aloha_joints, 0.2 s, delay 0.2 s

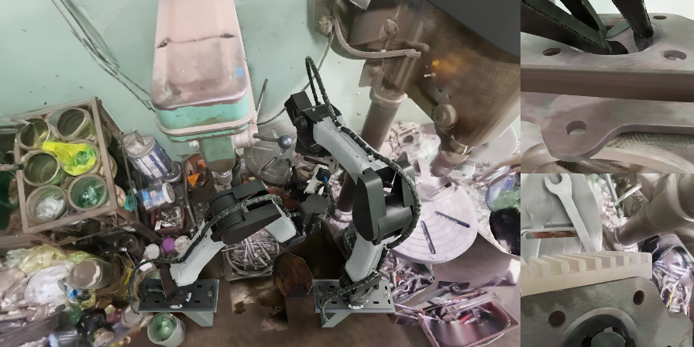R joints 22 99 86 -61 24 33, 375 -161 118, 39 -28 -87, -28 -94 17, 19. L joints -64 130 59 65 -62 15, 340 -131 49, 100 -4 -4, -5 -94 -33, 88. Camera -184 -11 817, 56 3 -83, 1 -100 -3
[-1.124, 2.267, 1.038, 1.137, -1.085, 0.262, 0.94, 0.384, 1.719, 1.497, -1.059, 0.422, 0.570, 0.20]

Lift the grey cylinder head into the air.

[-1.124, 2.267, 1.038, 1.137, -1.089, 0.262, 0.50, 0.380, 1.694, 1.491, -1.051, 0.403, 0.563, 0.00]
